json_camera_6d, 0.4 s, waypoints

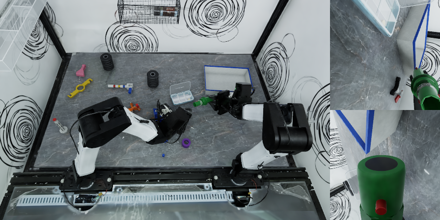R 217 -54 957, -55 -25 80, 12 92 37, 26. L 100 24 915, 52 -34 79, 29 -79 -54, 56. Camera 860, 3 -53 -85
{"right": {"position": [0.217, -0.054, 0.957], "rotation": [0.828, -0.298, 0.475, 0.118, 0.921, 0.373], "gripper": 0.026}, "left": {"position": [0.100, 0.024, 0.915], "rotation": [-0.804, -0.509, 0.307, 0.295, -0.790, -0.537], "gripper": 0.056}}

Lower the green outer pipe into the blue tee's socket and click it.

{"right": {"position": [0.217, -0.054, 0.957], "rotation": [0.828, -0.299, 0.474, 0.118, 0.920, 0.374], "gripper": 0.013}, "left": {"position": [0.112, -0.002, 0.899], "rotation": [-0.823, -0.448, 0.349, 0.148, -0.762, -0.630], "gripper": 0.057}}
